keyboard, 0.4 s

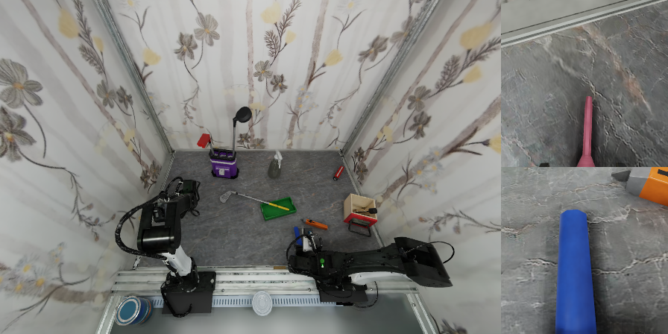R 244 869 248, -3 73 68, 100 -1 5, 53. L -364 857 422, -62 75 23, 33 -2 94, 35. Camera 897, 1 78 63, 100 -1 0

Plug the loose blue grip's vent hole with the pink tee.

R> d1 f8 w7 x1 L> a8 f10 w3
